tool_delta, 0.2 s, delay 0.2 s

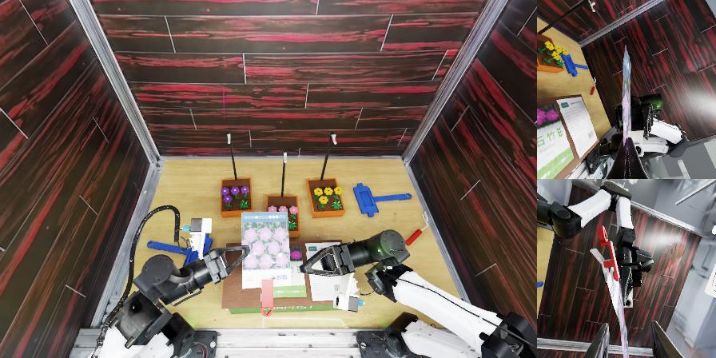R 88 612 231, -95 -8 -29, 17 -94 -31, 38. L -57 585 263, 87 0 49, 22 -89 -39, 2. Camera 914, 0 78 63, 100 0 0

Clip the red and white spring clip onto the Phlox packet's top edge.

R498501502500498499501 L492506501502480496498
